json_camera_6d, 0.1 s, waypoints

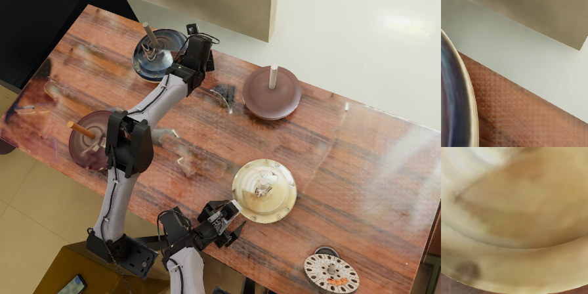R 38 189 795, 69 -33 64, 62 72 -30, 73. L -73 -316 957, -1 -56 83, 99 -12 -7, 30. Camera 851, -12 -27 -96
{"right": {"position": [0.038, 0.189, 0.795], "rotation": [0.362, -0.607, -0.707, 0.624, 0.722, -0.299], "gripper": 0.073}, "left": {"position": [-0.073, -0.316, 0.957], "rotation": [-0.135, -0.819, -0.558, 0.991, -0.116, -0.070], "gripper": 0.030}}

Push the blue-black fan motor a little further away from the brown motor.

{"right": {"position": [0.040, 0.188, 0.793], "rotation": [0.359, -0.597, -0.717, 0.622, 0.726, -0.294], "gripper": 0.074}, "left": {"position": [-0.106, -0.319, 0.956], "rotation": [-0.133, -0.812, -0.568, 0.990, -0.132, -0.043], "gripper": 0.030}}
